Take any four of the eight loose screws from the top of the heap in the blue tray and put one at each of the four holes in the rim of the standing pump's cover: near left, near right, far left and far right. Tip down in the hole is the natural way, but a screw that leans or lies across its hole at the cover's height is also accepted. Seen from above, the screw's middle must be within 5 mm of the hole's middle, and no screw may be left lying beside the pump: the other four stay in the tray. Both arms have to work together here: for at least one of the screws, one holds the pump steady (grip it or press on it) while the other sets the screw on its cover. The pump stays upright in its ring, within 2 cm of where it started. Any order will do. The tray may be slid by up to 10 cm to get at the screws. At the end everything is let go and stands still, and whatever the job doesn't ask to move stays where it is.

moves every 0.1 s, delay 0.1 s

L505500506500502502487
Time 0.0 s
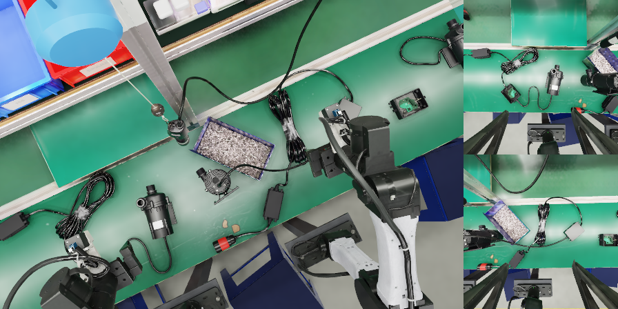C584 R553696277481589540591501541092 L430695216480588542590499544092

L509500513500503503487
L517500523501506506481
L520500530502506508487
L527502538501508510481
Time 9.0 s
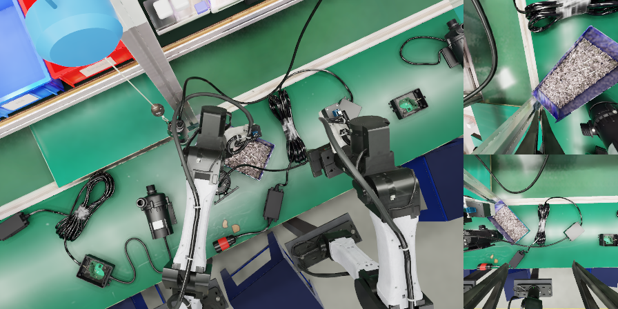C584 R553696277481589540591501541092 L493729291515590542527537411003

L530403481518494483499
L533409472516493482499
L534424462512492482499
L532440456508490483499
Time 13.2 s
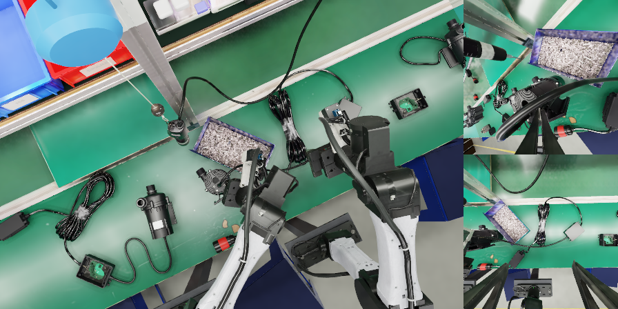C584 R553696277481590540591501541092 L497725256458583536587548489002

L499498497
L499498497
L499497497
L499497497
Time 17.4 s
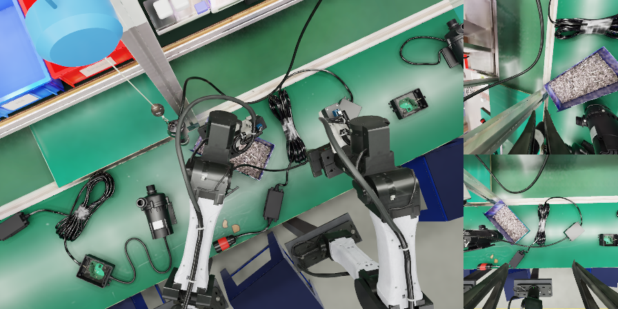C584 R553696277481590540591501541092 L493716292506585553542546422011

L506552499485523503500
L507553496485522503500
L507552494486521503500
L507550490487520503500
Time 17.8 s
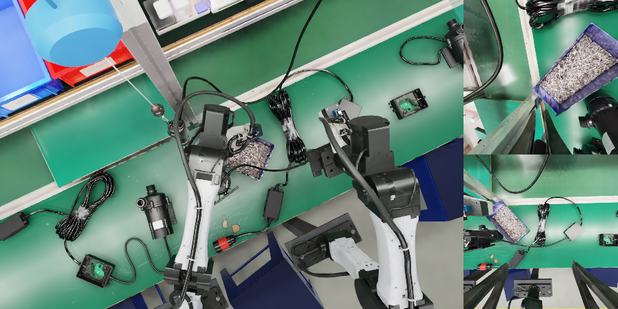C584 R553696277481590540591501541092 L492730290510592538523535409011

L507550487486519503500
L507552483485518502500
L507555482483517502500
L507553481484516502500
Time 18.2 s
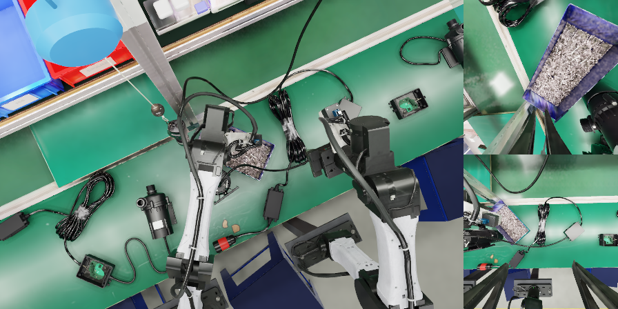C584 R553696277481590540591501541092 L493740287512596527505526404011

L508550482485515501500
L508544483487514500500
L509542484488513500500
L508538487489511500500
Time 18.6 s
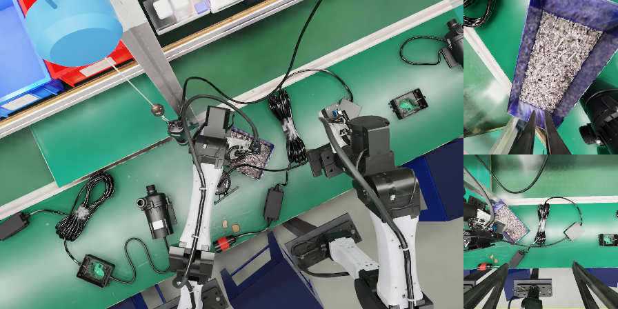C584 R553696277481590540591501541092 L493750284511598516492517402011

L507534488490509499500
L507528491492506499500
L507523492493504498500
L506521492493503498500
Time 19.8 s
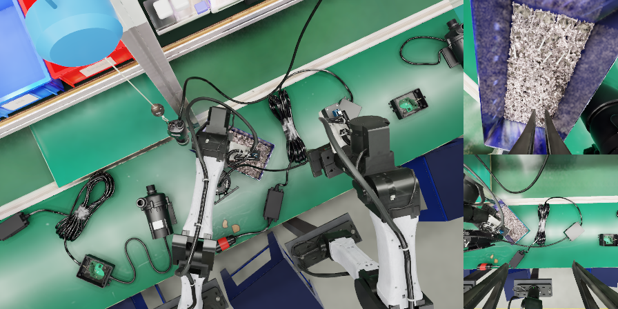C584 R553696277481590540591501541092 L494760280513599505483507402011

L501498502
L501498502
L501498502
L501498502
L501497502
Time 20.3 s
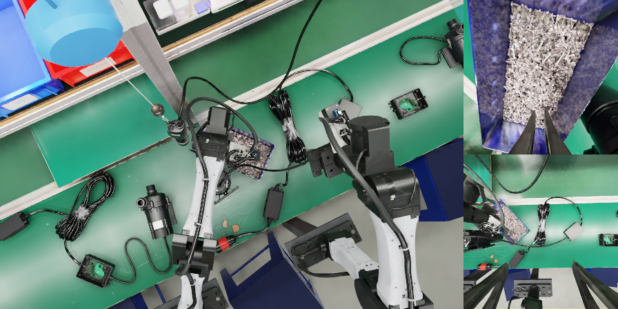C584 R553696277481590540591501541092 L494760280513599504483507402011

L501497502
L500497502
L500498501
hold
hold
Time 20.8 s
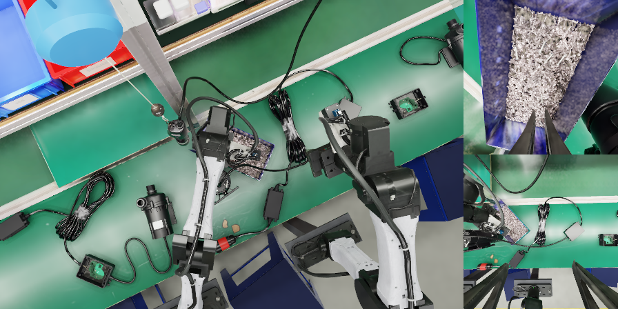C584 R553696277481590540591501541092 L495759281513599505483508402011

hold
L502505498
L504510497500499501500
L504516496
L503518496
L500515497
L498513497
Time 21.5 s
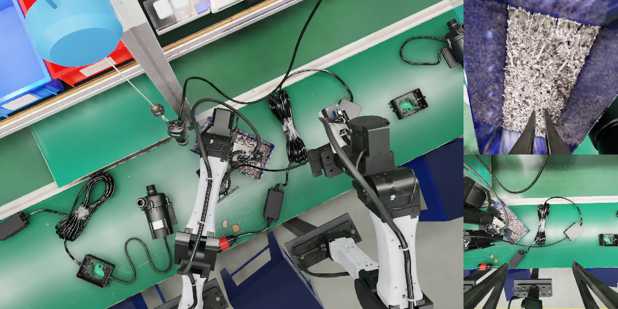C584 R553696277481590540591501541092 L497764280514599505481508402011

L498508498
L498505498
L498505498
L498505498
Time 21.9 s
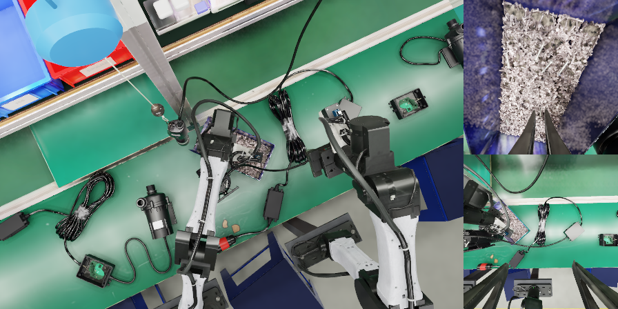C584 R553696277481590540591501541092 L497765280514599505481508402011

L498505498
L498503498
hold
hold
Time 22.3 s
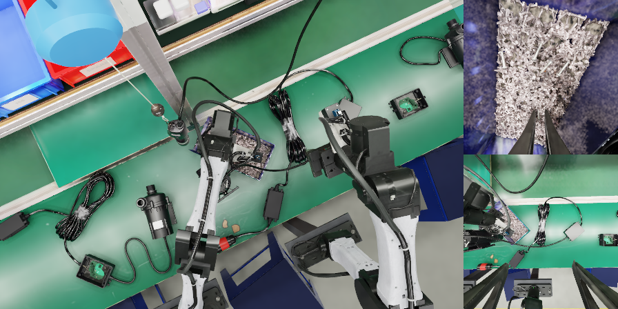C584 R553696277481590540591501541092 L496767279513599504483506402011

L500498501
L500498501
L500498501
L500498501
L500498501
L500498500
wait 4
L500498500501501500489
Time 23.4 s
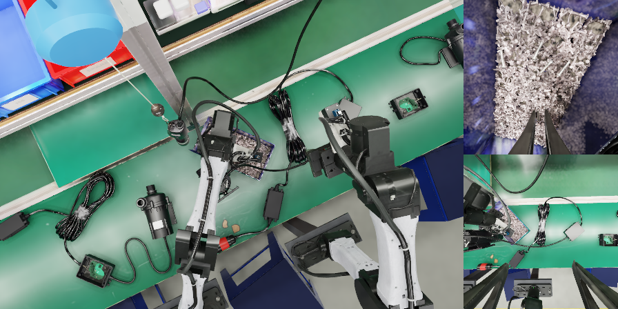C584 R553696277481590540591501541092 L496767279512599504484506402011

L500499500501501500489
hold
hold
hold
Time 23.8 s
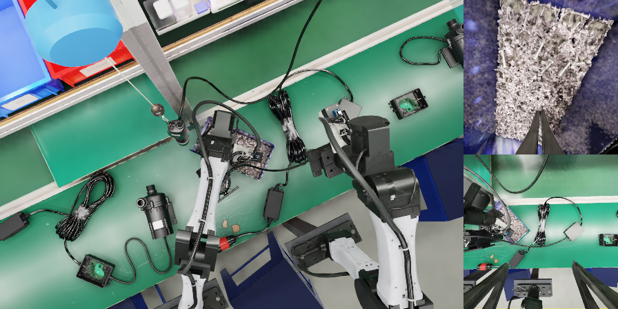C584 R553696277481590540591501541092 L496767280512599505484507402002

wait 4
L500498500500500500514
L500498500500500500512
L499494500500500500507
L499491500
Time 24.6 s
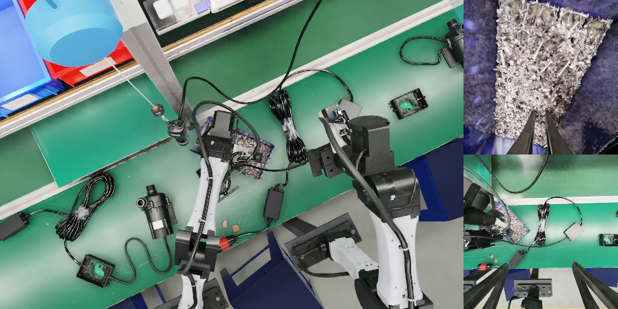C584 R553696277481590540591501541092 L496767279512599505483507402013

L499484501
L499478503
L500475505503500499500
L500475508505500499500
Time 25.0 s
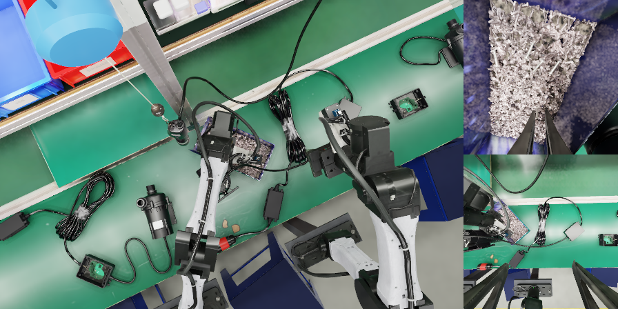C584 R553696277481590540591501541092 L496766277512599502483504401013

L500479508505500499500
L500483508504500499500
L500486508504499499500
L500487508504499499500
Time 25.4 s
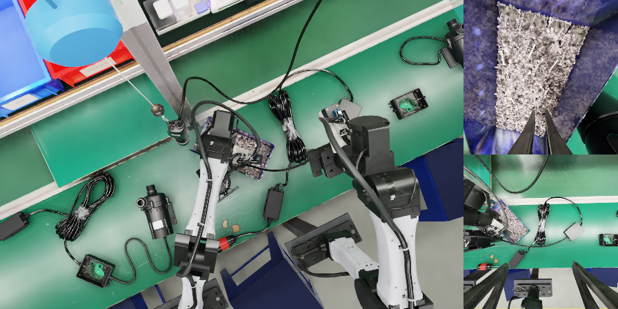C584 R553696277481590540591501541092 L496763277512599502483504402013

L500488508503499499500
L500488507503499499500
L500491507503499499500
L499497503
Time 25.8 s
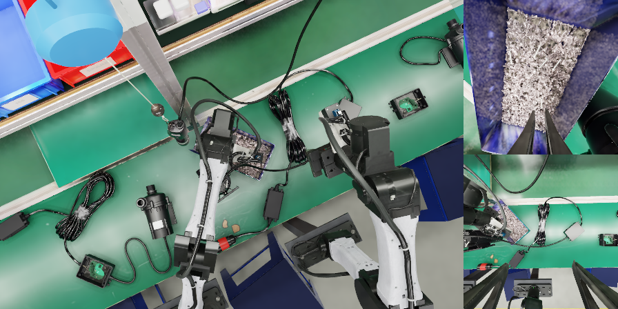C584 R553696277481590540591501541092 L496761279512599505483507402013

L499497502
L500498501
L500498501
hold
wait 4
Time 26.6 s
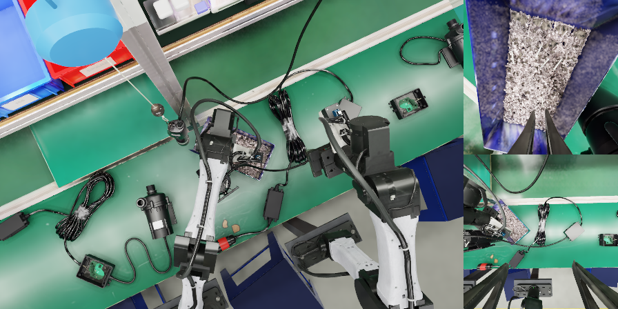C584 R553696277481590540591501541092 L496760279512599505483507402013

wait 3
L500505498
L500510497499501500500
L500517496
L500523495
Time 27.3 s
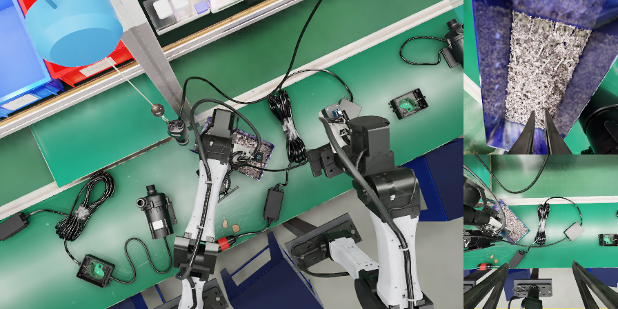C584 R553696277481590540591501541092 L496760280512599507483509402013

L500523494
L500520495
L499517495
L499515495
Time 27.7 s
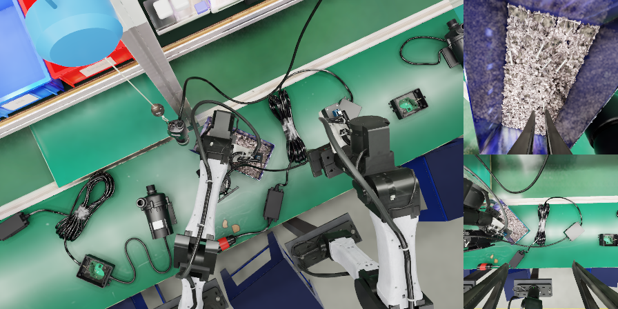C584 R553696277481590540591501541092 L496763280513599507483509402013

L499515494497501500500
L500514494497501500500
L500513494497501500500
L500512495
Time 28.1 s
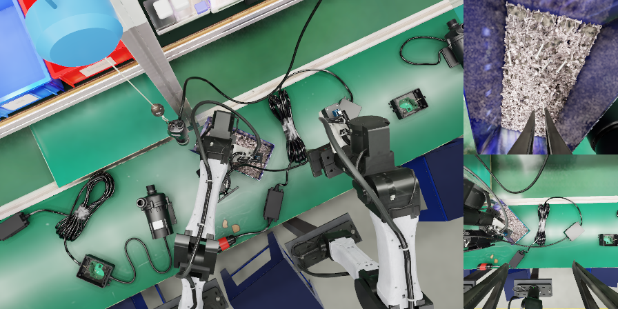C584 R553696277481590540591501541092 L496764279513599507483509402013

L499510496
L499508497
L500506498
L500505499
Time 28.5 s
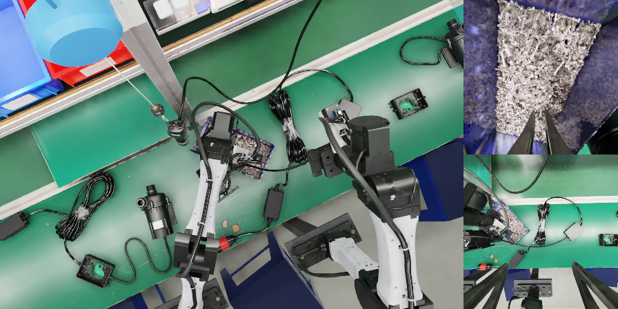C584 R553696277481590540591501541092 L496765278513599505483508402013

L500504499
L500504499
L500504499
L500503500
L500503500
L500503500
L500503500
L500503500
L500503500
L500502500
L500502500
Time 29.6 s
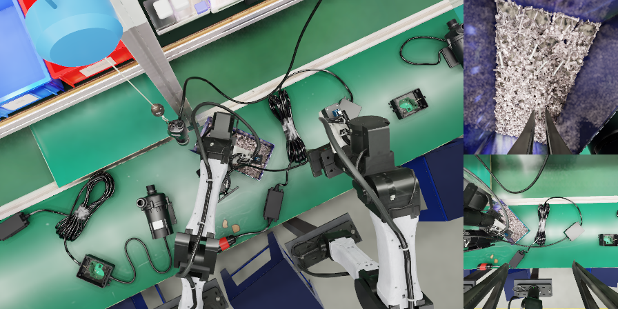C584 R553696277481590540591501541092 L496766278513599505482507402013

hold
hold
hold
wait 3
L500499501500499500488
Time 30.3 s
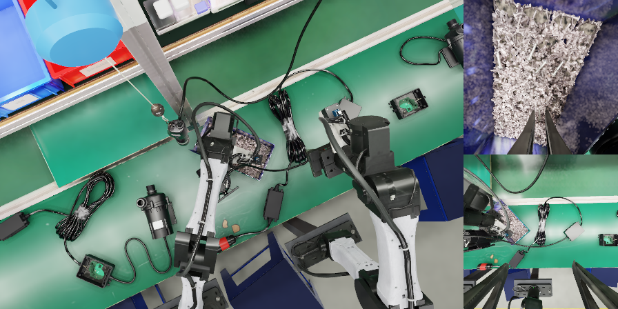C584 R553696277481590540591501541092 L496766278513599505482507402013

L500499501500499500488
hold
hold
hold
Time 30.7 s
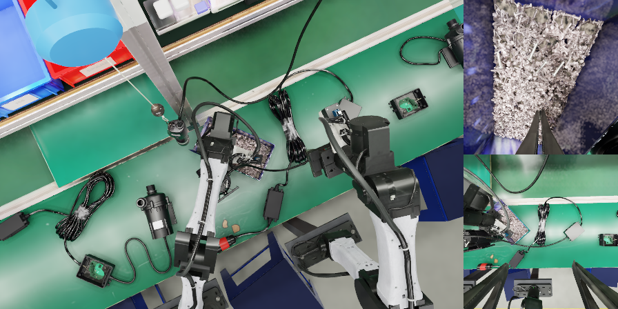C584 R553696277481590540591501541092 L496767278513599505482507402002

hold
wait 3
L499497499
L499493499
L499486499
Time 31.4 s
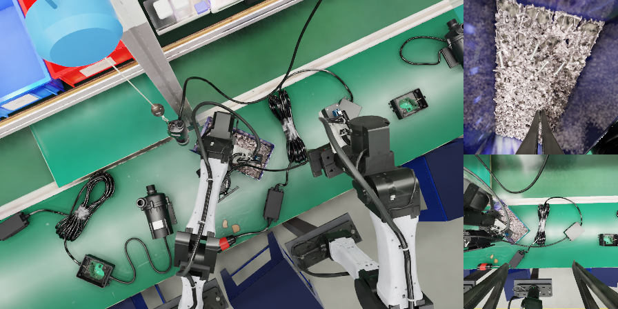C584 R553696277481590540591501541092 L496766279513599505482507402002

L499480499
L499479500
L499480500
L499484501
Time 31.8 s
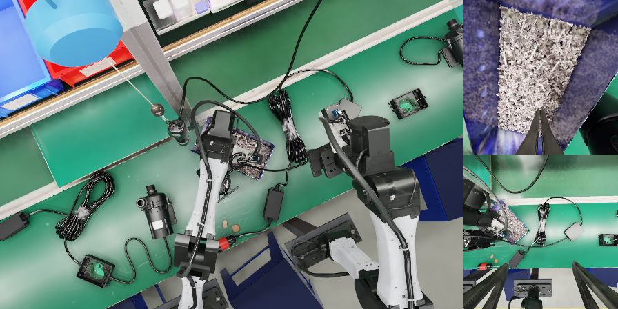C584 R553696277481590540591501541092 L496763278513599503482506402002

L500487501
L499490501
L499491500
L499491500
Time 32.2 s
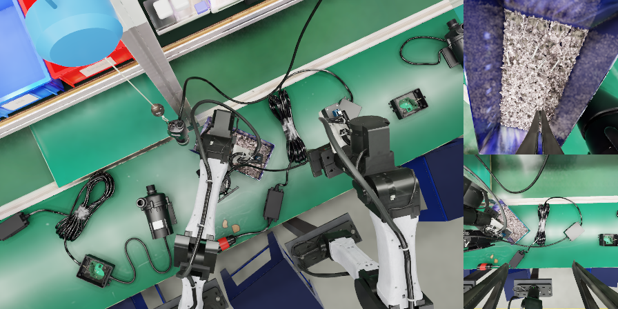C584 R553696277481590540591501541092 L496761278513599504482506402002

L499491500
L499491500
L499491500
L499491501
L499492501
L499492501
L500494501
L500498501
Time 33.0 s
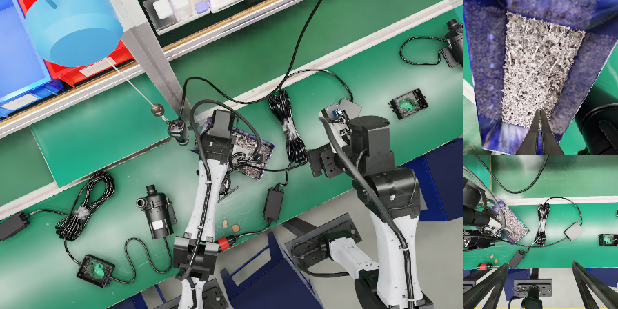C584 R553696277481590540591501541092 L496759278513599505482507402002

hold
L500502500
L500502500
L500502500
L500502500
L500502500
L500502500
L500502500
hold
L500501501
L500500501
L499499502501500501500
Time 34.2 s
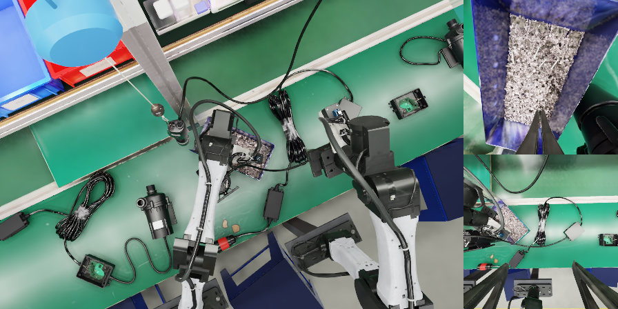C584 R553696277481590540591501541092 L496758278513599506482508402002

L499500502
L498495505503498501500
L497490509505497502500
L494478514508494503500
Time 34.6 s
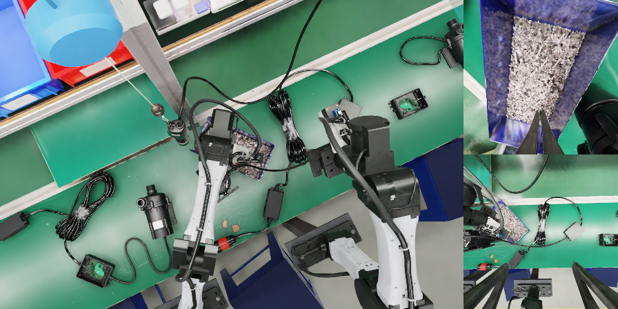C584 R553696277481590540591501541092 L496757279513599506483509402002

L492465521512492504500
L488448522516489505500
L484436520519487506500
L479425511520486507500
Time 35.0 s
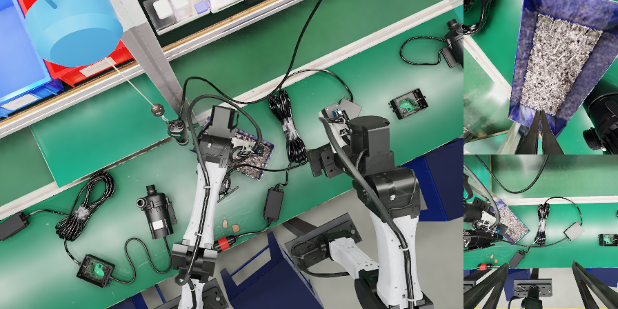C584 R553696277481590540591501541092 L495749285509598518489519403002

L476418503519486507500
L474419491517488506500
L473423483515489505500
L474431471510492504500
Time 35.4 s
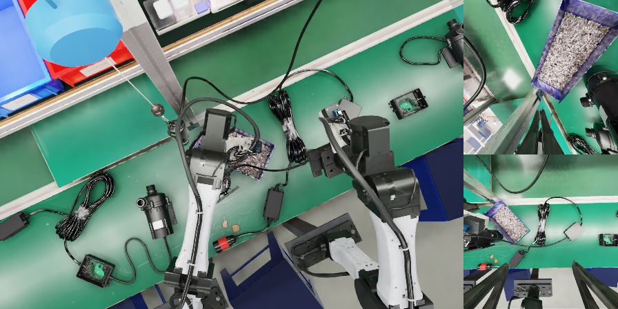C584 R553696277481590540591501541092 L489724285502593537498537407002

L475437463507494503500
L480446458505497502500
L484452453503500501500
L491466452500502501500
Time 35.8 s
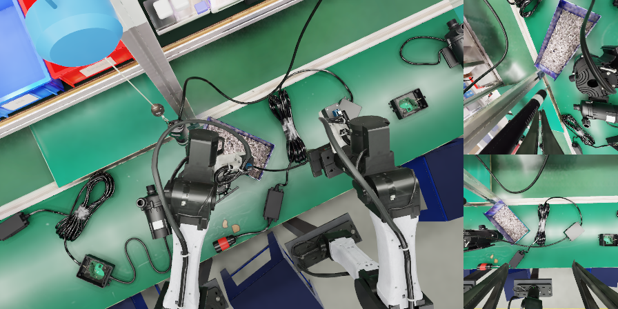C584 R553696277481590540591501541092 L482704272498590543503543410002

L496481454496505500500
L502499462493507499500
L506510467491508498500
L508518473490508498500
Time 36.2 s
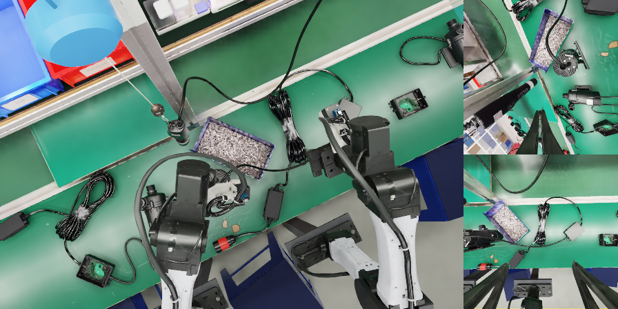C584 R553696277481590540591501541092 L480695258500591541501541409002

L510520475491509498500
L512524479491509497500
L514526482492509497500
L515529489493509497500
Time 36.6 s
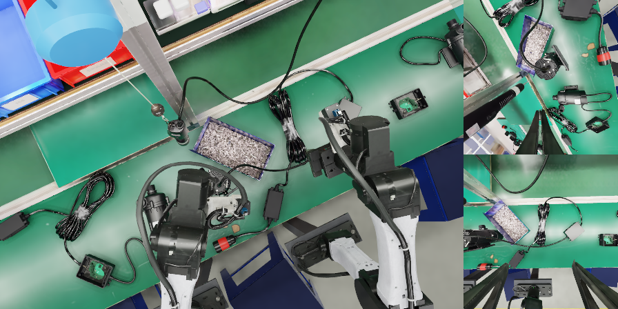C584 R553696277481590540591501541092 L481701250505595532497532405002

L515533492493509497500
L515533494493509497500
L515532495494509497500
L514528497495509497500
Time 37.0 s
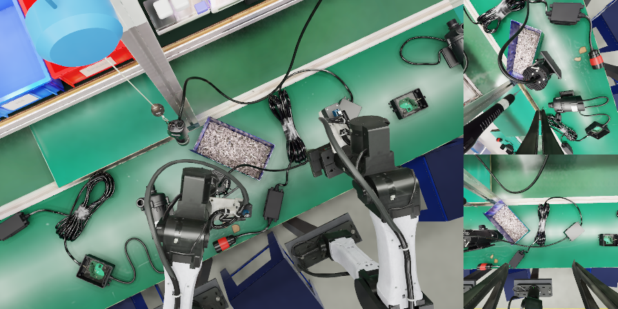C584 R553696277481590540591501541092 L484711248509597524492525403002

L513527497495508497500
L511523498496507498500
L510523499496506498500
L509521500497506499500
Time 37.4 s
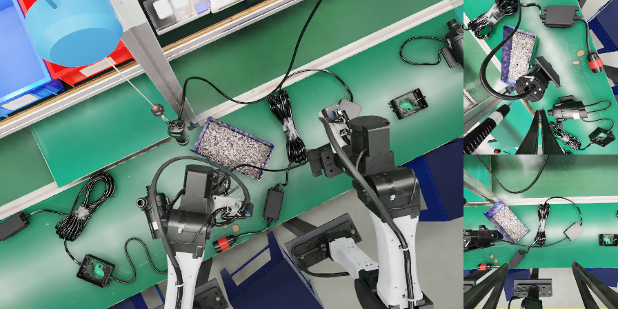C584 R553696277481590540591501541092 L486717248512597521489522403002

L508520499497505499500
L507517498497505499500
L506513498497504500500
L506511499497504500500
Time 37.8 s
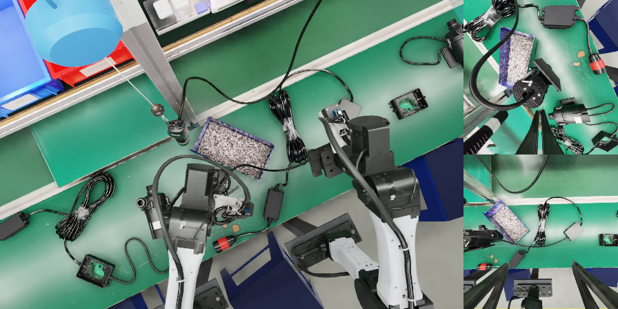C584 R553696277481590540591501541092 L486720248514597520487521403002

L506510499497504500500
L506510499497504500500
L505510499498503500500
L505510499497503500500
L503509499
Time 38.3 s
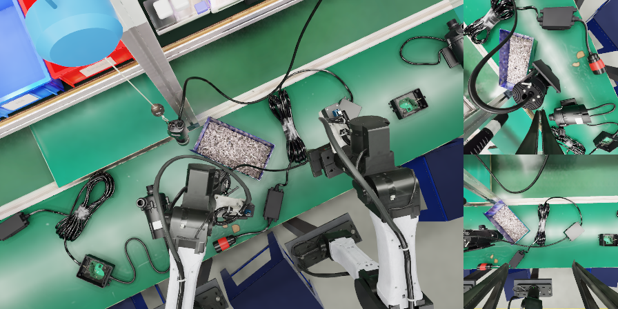C584 R553696277481590540591501541092 L487720248514597519485521403002

L502506500
L500503499
hold
hold
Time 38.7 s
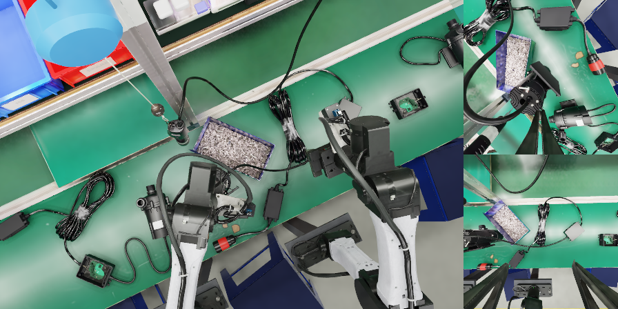C584 R553696277481590540591501541092 L488722248515597517484519403002

hold
hold
L503502500
L505505500
L506505501
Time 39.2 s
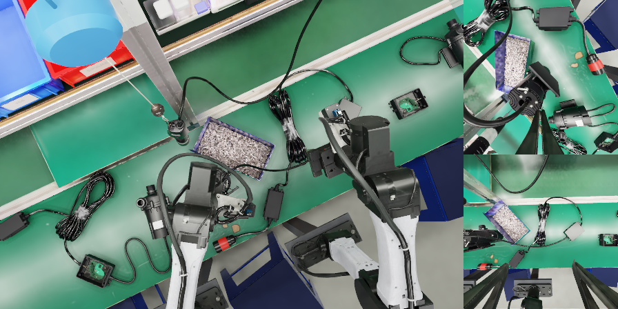C584 R553696277481590540591501541092 L488723248515598516483519403002

L504504501
L502502502
L500502501
hold
